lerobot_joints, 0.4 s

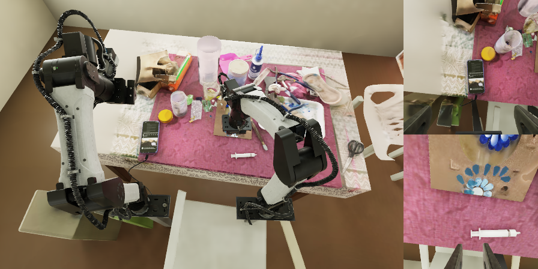R joints 23 95 69 -63 0 20, 269 -113 98, 1 0 -100, 6 -100 0, 23. L joints 12 77 99 -85 7 10, 272 265 319, 46 -2 -89, -1 -100 2, 94. Camera -125 -1 847, 46 1 -89, 3 -100 0
{"right_j1.pos": 23.4, "right_j2.pos": 94.8, "right_j3.pos": 69.0, "right_j4.pos": -63.4, "right_j5.pos": 0.0, "right_j6.pos": 20.1, "right_grip.pos": 24, "left_j1.pos": 12.1, "left_j2.pos": 76.6, "left_j3.pos": 98.6, "left_j4.pos": -84.9, "left_j5.pos": 7.0, "left_j6.pos": 10.2, "left_grip.pos": 100}

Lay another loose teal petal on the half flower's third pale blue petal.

{"right_j1.pos": 23.6, "right_j2.pos": 95.8, "right_j3.pos": 68.9, "right_j4.pos": -63.4, "right_j5.pos": -0.2, "right_j6.pos": 20.3, "right_grip.pos": 24, "left_j1.pos": 12.1, "left_j2.pos": 76.6, "left_j3.pos": 98.6, "left_j4.pos": -84.9, "left_j5.pos": 7.0, "left_j6.pos": 10.2, "left_grip.pos": 100}
